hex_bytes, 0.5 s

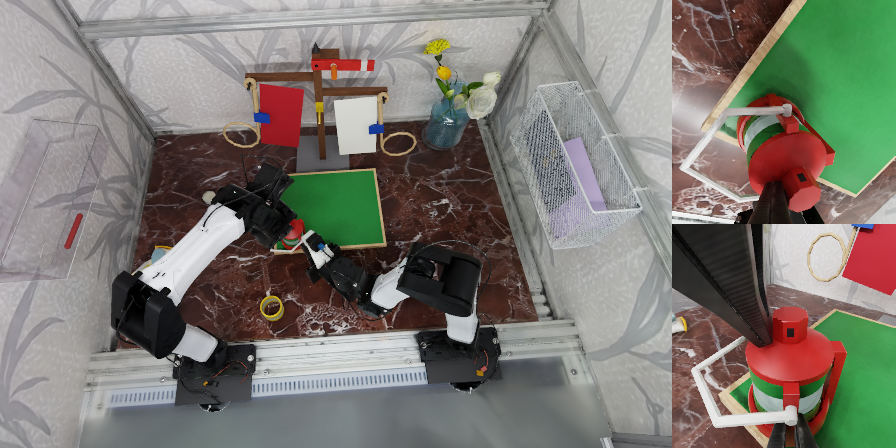R -92 877 387, -68 16 71, 72 -1 69, 8. L -132 825 404, 22 95 23, 67 -32 67, 0. Camera 987, -1 89 45, 100 1 0

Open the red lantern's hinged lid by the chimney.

801804803800800800FFF8038DC7B18C980A800FFF
